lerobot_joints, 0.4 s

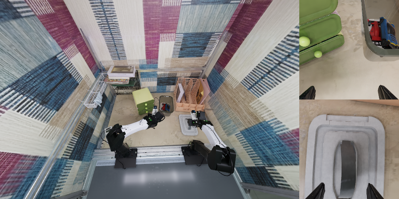R joints -12 58 34 -37 -4 -7, 242 -345 86, 46 -3 -89, -7 -100 0, 53. L joints -57 90 64 -26 -36 -35, 297 28 163, 74 -10 -66, -15 -99 -2, 82. Camera -118 75 925, 63 0 -78, -3 -100 -2
{"right_j1.pos": -11.7, "right_j2.pos": 58.4, "right_j3.pos": 34.0, "right_j4.pos": -37.0, "right_j5.pos": -4.3, "right_j6.pos": -6.9, "right_grip.pos": 58, "left_j1.pos": -57.1, "left_j2.pos": 90.1, "left_j3.pos": 63.8, "left_j4.pos": -26.2, "left_j5.pos": -35.6, "left_j6.pos": -35.1, "left_grip.pos": 91}

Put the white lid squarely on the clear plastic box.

{"right_j1.pos": -11.5, "right_j2.pos": 63.1, "right_j3.pos": 29.0, "right_j4.pos": -26.1, "right_j5.pos": -2.8, "right_j6.pos": -4.8, "right_grip.pos": 57, "left_j1.pos": -61.4, "left_j2.pos": 74.2, "left_j3.pos": 54.9, "left_j4.pos": -30.6, "left_j5.pos": -38.6, "left_j6.pos": -40.3, "left_grip.pos": 91}
